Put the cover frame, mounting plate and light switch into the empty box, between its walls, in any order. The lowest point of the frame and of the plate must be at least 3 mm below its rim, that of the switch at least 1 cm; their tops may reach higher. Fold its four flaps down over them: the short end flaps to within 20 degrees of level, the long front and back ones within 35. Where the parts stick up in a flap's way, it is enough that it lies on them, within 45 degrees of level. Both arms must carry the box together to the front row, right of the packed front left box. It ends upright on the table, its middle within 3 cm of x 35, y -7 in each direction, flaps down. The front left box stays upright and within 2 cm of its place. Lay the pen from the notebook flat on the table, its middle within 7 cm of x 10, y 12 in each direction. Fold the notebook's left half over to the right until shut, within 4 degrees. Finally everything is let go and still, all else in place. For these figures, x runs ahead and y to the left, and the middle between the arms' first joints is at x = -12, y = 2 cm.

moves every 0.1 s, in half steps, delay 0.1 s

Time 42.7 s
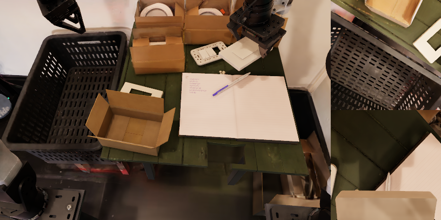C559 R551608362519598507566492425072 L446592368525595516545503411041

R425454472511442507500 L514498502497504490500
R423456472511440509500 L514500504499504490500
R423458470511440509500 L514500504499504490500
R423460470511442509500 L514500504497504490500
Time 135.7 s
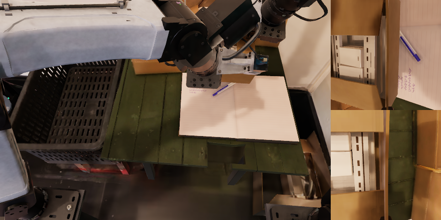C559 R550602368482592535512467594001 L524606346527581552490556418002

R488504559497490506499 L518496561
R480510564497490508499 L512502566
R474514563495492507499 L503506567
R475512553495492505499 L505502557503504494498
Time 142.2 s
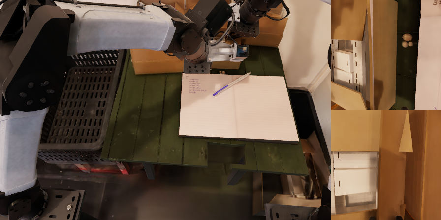C559 R541620387471592527506473596020 L523624367529581551491556417027

R535492523512510485500 L498484504
R541494527512512483500 L497484506
R543484526514512484500 L496478512
R543476524514512482500 L498474516
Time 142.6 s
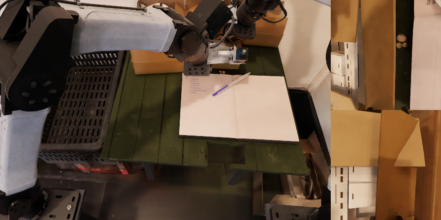C559 R540620387469591526506474596020 L523624367529581551491555417027

R544456520514512482500 L500464532506498501500
R544438518514512482500 L502456547506498501500
R543422526516512482495 L500454561506498503500
R543408540520512482495 L498462564507498505500
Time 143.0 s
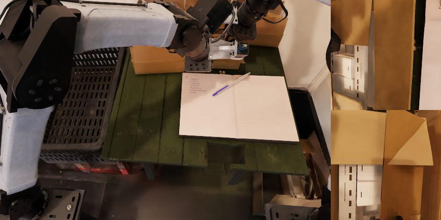C559 R540619385469592523505477597019 L525622372531580551493555417027

R543416556520512482488 L494482560505500507500
R546436562516512482490 L493498554505500509500
R549468555511512481492 L490502543505500507500
R553492541507512479500 L487500539507500507500
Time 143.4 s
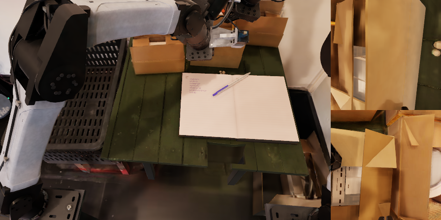C559 R539607392468590529506472596000 L526622379531581550493554416028

R555496527507512479500 L477474521507498507500
R553488527511512479500 L472442513509498505500
R552488531515512480500 L457420503511498506500
R550492533517512480500 L444396493511498506500
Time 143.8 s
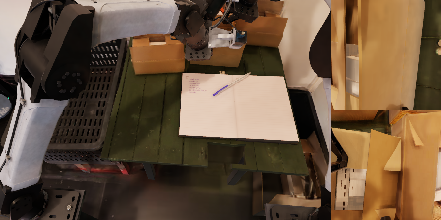C559 R539609391468592524505476597000 L525624380530582548492553415028

R550496535519512480500 L443386491512498504500
R548510532519512480500 L440380482514500500507
R548514532521512481500 L433392473512502498507
R548504536525512481500 L431412471510502499505
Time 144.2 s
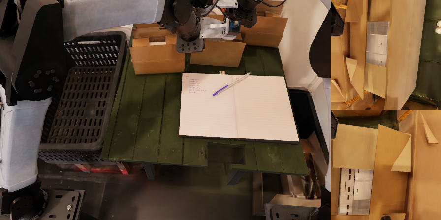C559 R539617388469593519505481598000 L516613376530582549492554416034

R547486540531512482500 L429418473511504495511
R547470542534512484500 L425422470513504494511
R548476536533512482500 L418428465513506492506
R548476536529512482500 L446430481515506492500
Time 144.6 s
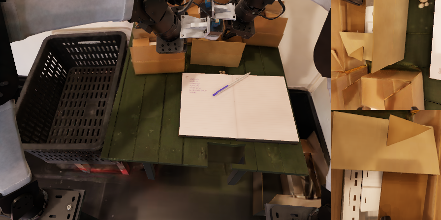C559 R540621387469593521505479598000 L504608370532582548492552415045

R547482528525512481500 L450428483517506490510
R546488518523514481500 L446432481518506488510
R545494508521514481500 L425440468515506490506
R545494508519512480500 L440436478515506492500
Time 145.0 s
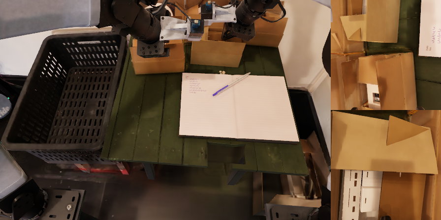C559 R540621387468591527505473596000 L495605365537580548494554416054

R544498504513514479500 L444434485517508490510
R545504498509514479500 L438444482515508490509
R543508494507514479500 L419456475513508492505
R543508494505514478500 L440454482513508494500
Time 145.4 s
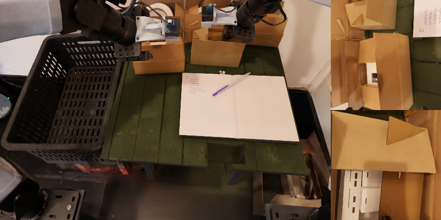C559 R540621387467589531506469595000 L484601361541577549496555417063

R545496492503514478500 L443454489515510492500
R547484492501514478500 L437464488515510492500
R550472490501514478500 L415476485513510492500
R549472492501514478500 L439470490515510494500
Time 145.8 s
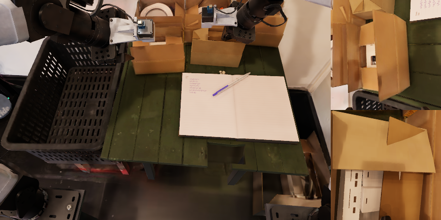C559 R540621386467589531506469595000 L472600359545574549498556417063

R551452495503514478500 L444468493515512492500
R553426509509514479500 L440472494515514492500
R555400523517514480500 L423482490513512492500
R554406531521514481500 L441478492515512496500
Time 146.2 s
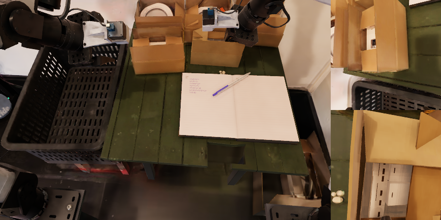C559 R540618382468592523505477597000 L460600360550570550501558418063

R555420529521514481500 L447478487515516496500
R555430525519512480500 L441480486515516496500
R557428528521512481500 L421486484511514493500
R554434531523512481500 L446486483510514497500
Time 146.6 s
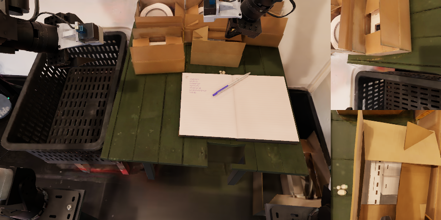C559 R540612381468592522505478597000 L448600360554566552502561420063

R552446531509554495500 L460486481510516497500
R552452531497596508500 L464490479508518497500
R552452535487632521500 L468494482506514499500
R550452537483650526500 L482496484504510501500
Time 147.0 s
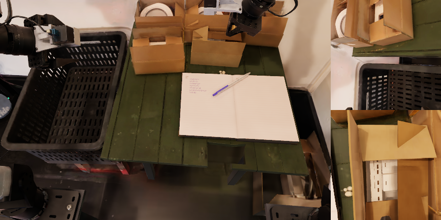C559 R540611380468593521532490594000 L440599360558563552502563422063

R549452539480660530500 L502492484504510502500
R549450539480664532500 L506488487502508502500
R551450541480668532500 L506490487502506502500
R551450541478668531500 L504490488501504504500
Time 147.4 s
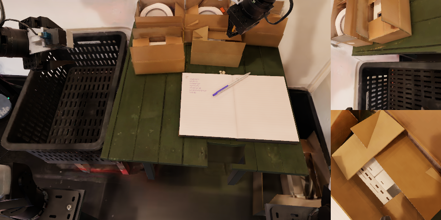C559 R540611380469593521585518549000 L440599359560562551500563423063

R548450534492632517506 L503490490
R547448528504596502506 L503490490
R543446512512574485509 L501490490
R539440497517568476508 L501490490
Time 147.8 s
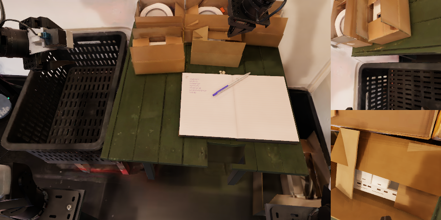C559 R540611379470593520595531498003 L440599359560562551500563423063

R536432485520568468510 L501490492
R539428483521572466507 L501490490
R546432484521574464510 L501490492
R551438482519576462507 L501490492
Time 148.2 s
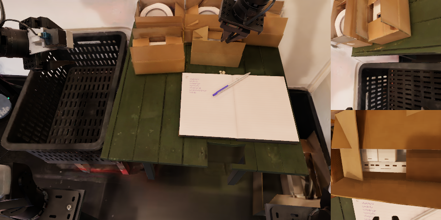C559 R535607370481596522594524476016 L440599359560562551500563423063

R553444479519578460510 L501490492
R553442477519578460507 L501490492
R553436477521576460511 L501490492
R555430479523576463508 L499490494
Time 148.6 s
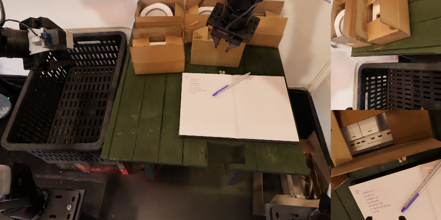C559 R532606360498599516586510450028 L440600358560562550500563422063

R556428501528560467500 L499488496
R558432505530554468507 L498488500
R558438507528550467507 L498488502
R551440509528546467500 L498490502
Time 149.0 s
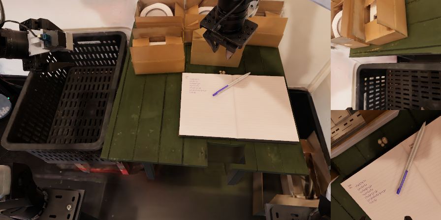C559 R532603354508599513574503432038 L440600357560563550499563422063

R549442514530538470500 L498490502
R552454519528534469506 L498488504
R553462523526530469506 L498490504
R551462527526528471500 L498490504
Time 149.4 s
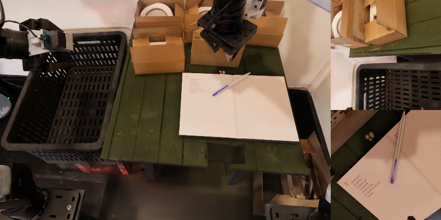C559 R531599349513598511564500423043 L440600357560563550499563422063

R547464528528526471500 L498488504
R547466528526524471500 L498488504
R546466532528520471500 L498490504
R548466536528518471500 L498490504
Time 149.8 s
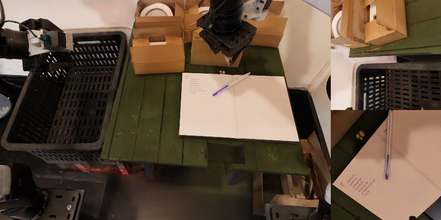C559 R530598347517598508558497418043 L440600357560563549499563422063

R549468539528514473500 L498488504
R549468543530510474500 L498488504
R549470545530508474500 L498488504
R548470547529506476500 L498488504
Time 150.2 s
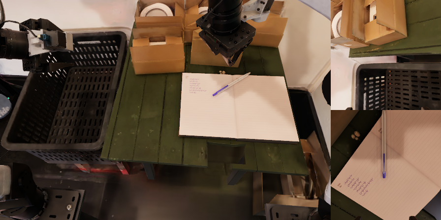C559 R531598346518598507555496416043 L440600357560563549499563422063

R546470546529506476500 L498488504
R546470546529506476500 L498490504
R546470546529506476500 L498492504
R546470546529506476500 L498498502
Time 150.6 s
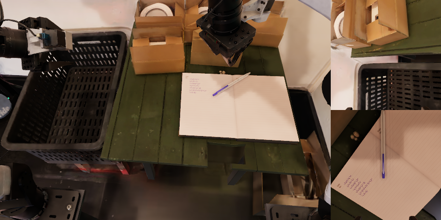C559 R531598346519598507554495416043 L440598358560562550499564423063

R546470548529504476500
R546470548529504476500
R546470548531504476500
R546470548529504476500
R546470548529504476500
R500500500500500500500
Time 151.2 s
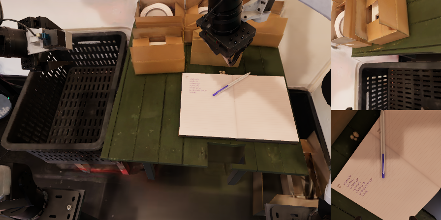C559 R531598346519598507554495416043 L440598358559563551498564423063

hold
R505498505
R523492523514502488500
R534488533518502484500
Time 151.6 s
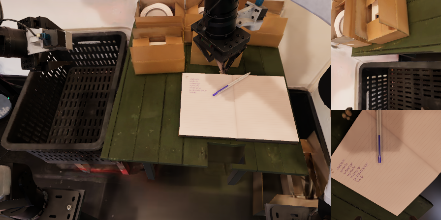C559 R526600341511599498555493417043 L440598358559563551498564423063

R538488535521502481500
R540488537521502481500
R541488540523502481500
R541488540523502481500
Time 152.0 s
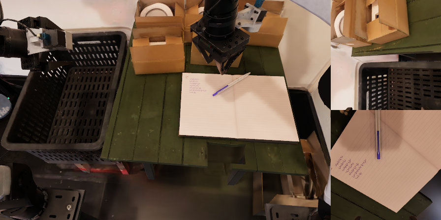C559 R526600341510599497555492417043 L440598358559563551498564423063

R541486540523502479500
R541486540523502479500
R532490532518502484500
R516496518509500491500
R509498511507500495500
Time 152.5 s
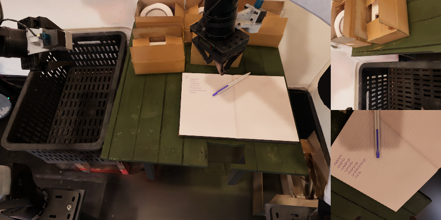C559 R525600340508600495555491417043 L440598358559563551498564423063

R514496516509500491500
R525492523516500488500
R534490531518500484500
R540490533520502482500
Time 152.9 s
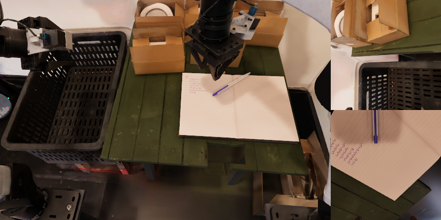C559 R521601338503599490556490418043 L440598358559563551498564423063

R542490536521500481500
R542490536521500479500
R544490536523500479500
R544490536521500479500
R543490538523500479500
R543490538523500479500
R543490538521500479500
R543490538523500479500
R544490536521500479500
R543490538523500479500
R500500500500500500500
hold
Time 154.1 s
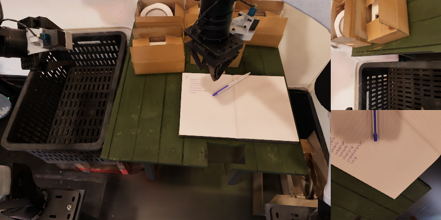C559 R520601337501599488556490418043 L440598358559563551498564423063

R507500505
R526498517512500487500
R537496527516500482500
R539496527516500482500
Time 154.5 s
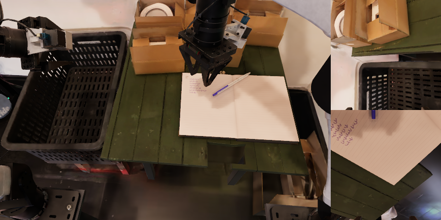C559 R516601334495598483557489419043 L440598358559563551498564423063

R539496527516500482500
R544496536522496483500
R547494542528490486500
R554492564535478482506
R559482586543466479506
R567472607549458478508
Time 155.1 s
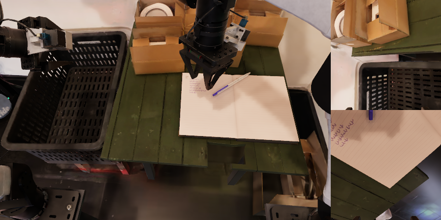C559 R518603334497598483564488424048 L440598358559563551498564423063

R571470620550452474505
R575476623548450470507
R577484621545448467505
R580486617545448465507
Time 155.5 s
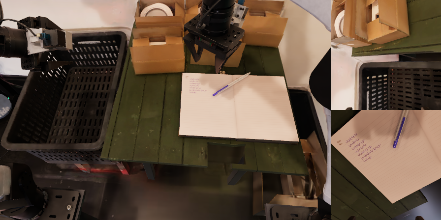C559 R523601345501600495579496439057 L440598358559563551498564423063

R577480621549446468505
R575476625550446470507
R573472624552448470505
R563472605546464472500
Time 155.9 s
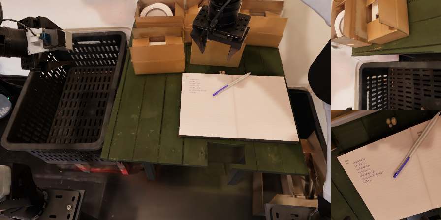C559 R528601355504600506592499462065 L440598358559563551498564423063

R560472599544468473505
R559470592542472473505
R561470591542474475500
R560470582540482475500
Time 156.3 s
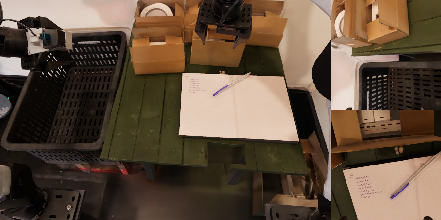C559 R531601362503599514598500478069 L440598358559563551498564423063

R557468576537486477500
R553462571539488477500
R553460569537490479500
R556458568537492479500
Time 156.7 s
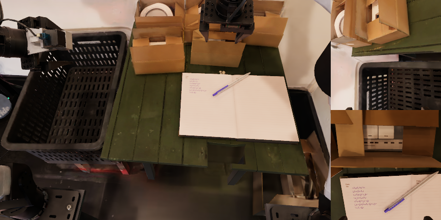C559 R532603366503598518599499488069 L440598358559563551498564423063

R556452568539494479500
R552452563537498481500
R549452557535500480500
R549450555535502480500
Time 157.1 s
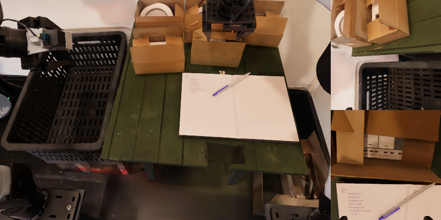C559 R533603368502598521600499495069 L440598358559563551498564423063

R550450553535506482500
R550450551535508482500
R548450549533508482500
R548450547533510482500
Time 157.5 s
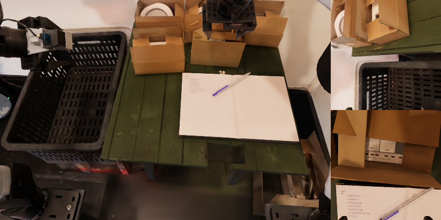C559 R533603369502598522600499497069 L440598358559563551498564423063

R548448547533510482500
R548448547533510482500
R548448547533510482500
R548448547533510482500
R548448547533510482500
R548448547533510482500
R545450542530510484500
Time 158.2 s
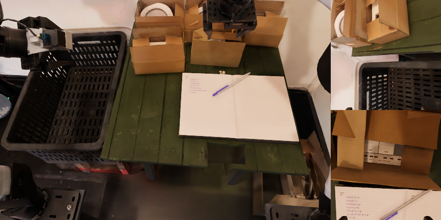C559 R535602371503597525600498496069 L440598358559563551498564423063

R538458533524508485500
R529474522518506486500
R522488517512506485500
R522492515510506485500
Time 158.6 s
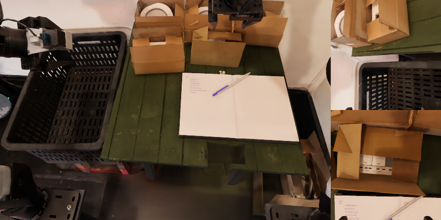C559 R537598373504595531600498494069 L440598358559563551498564423063

R523492513508506485500
R521492513508506487500
R521494513508504487500
R521494513508504487500
R519492512508504487500
R519492512508506487500
R521494513508506487500
R521494513508506487500
R521494513508506487500
R521494513508506487500
R519494512508506487500
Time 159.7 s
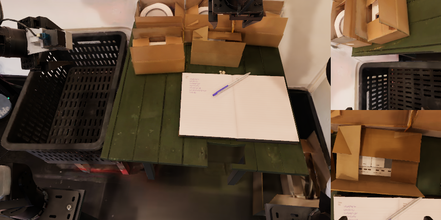C559 R537598374505595532600497494069 L440598358559563551498564423063

R517494510507504489500
R513494510507504491500
R511496509505504493500
R509496507505504493500
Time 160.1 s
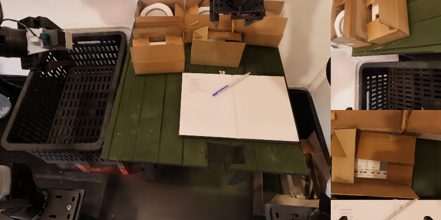C559 R538598374508594533600494493069 L440598358559563551498564423063

R507496505505502495500
R507496505505502495500
R507496505505502495500
R507498505503502494500
